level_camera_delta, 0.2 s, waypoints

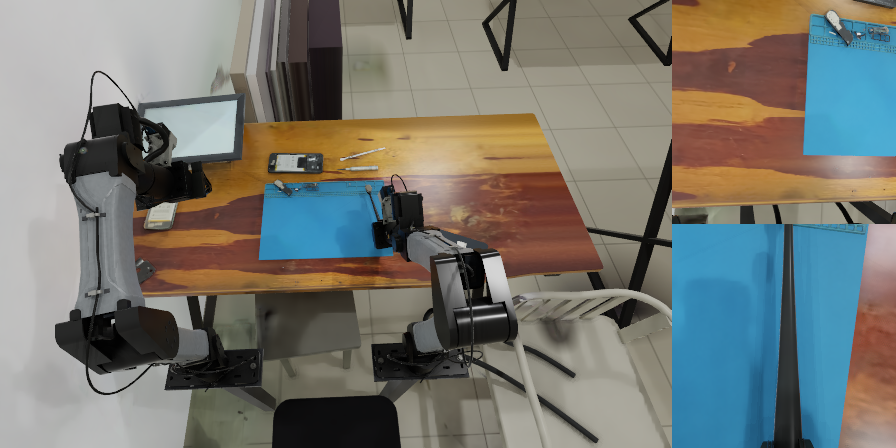R 116 840 496, -20 79 58, 97 8 23, 12. L -307 601 445, 14 88 45, 98 -20 9, 92. Camera 890, -1 85 52, 100 1 0

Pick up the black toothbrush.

R468470506501508530493 L536515512497497475500
